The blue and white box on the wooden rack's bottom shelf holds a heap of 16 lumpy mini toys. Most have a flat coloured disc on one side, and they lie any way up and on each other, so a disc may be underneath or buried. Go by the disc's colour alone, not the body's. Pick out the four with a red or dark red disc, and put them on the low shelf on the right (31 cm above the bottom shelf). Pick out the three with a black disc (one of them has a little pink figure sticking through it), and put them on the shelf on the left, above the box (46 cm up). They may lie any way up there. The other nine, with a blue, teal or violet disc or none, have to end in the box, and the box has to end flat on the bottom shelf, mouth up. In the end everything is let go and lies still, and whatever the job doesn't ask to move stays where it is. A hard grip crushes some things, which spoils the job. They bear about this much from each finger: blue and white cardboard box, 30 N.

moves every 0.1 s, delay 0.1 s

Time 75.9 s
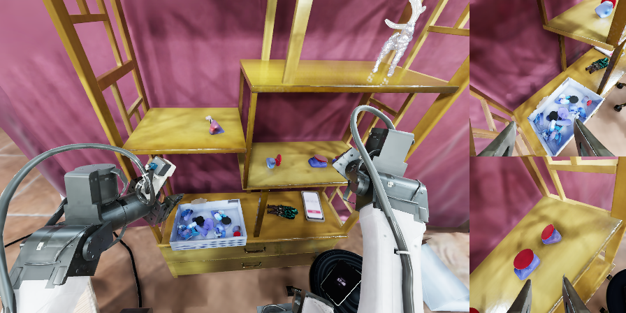C540 R585585343535547581574540446029 L464599329546544577577522440057

R464511480494457477500 L532571515494534517500
R463510481496457477500 L531568516493536516500
R463509481498458478500 L530566517493537516500
R466506484500462480500 L529557522494537515500
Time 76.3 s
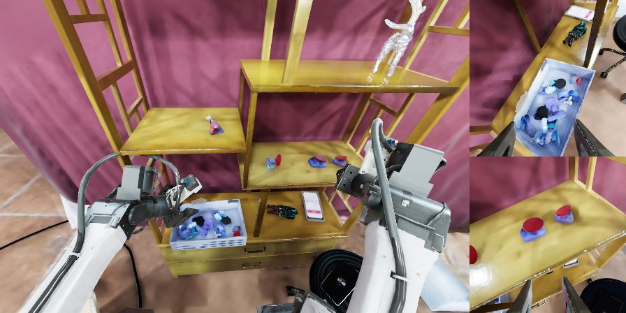C540 R578588334515549586595518473029 L473624336558563551549523416057

R468502486503466482500 L527547526495537515500
R476499493504475487500 L526534533497537514500
R482495497506483491500 L525529536499536513500
R487495499505490495500 L523528534500533511500
